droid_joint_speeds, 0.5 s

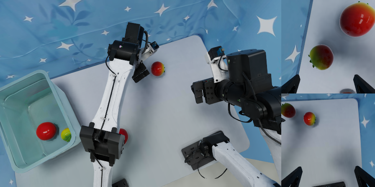R joints -8 57 70 -75 1 0, 214 -263 242, 47 -8 -88, -16 -99 0, 94. L joints -37 139 139 -72 -1 43, 430 -92 114, 24 -15 -96, -96 -19 -21, 94. Camera 149 4 754, 24 -11 -96, -42 -91 0

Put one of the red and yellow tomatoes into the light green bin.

[-0.02, 0.00, 0.00, 0.00, -0.01, -0.02, 0.00, 0.00, -0.01, -0.04, 0.03, 0.00, 0.00, 0.00]
